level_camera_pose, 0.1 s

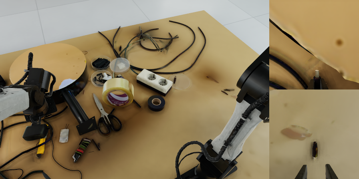R 449 639 440, 6 99 13, 90 0 -44, 26. L -338 673 482, -25 88 40, 88 3 48, 9. Camera 691, 1 75 67, 100 -1 0
R612660360506599513590500456026 L416668371475588540588503548009

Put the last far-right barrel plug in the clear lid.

R613667360505599511589500454026 L422644362477586545590501544006
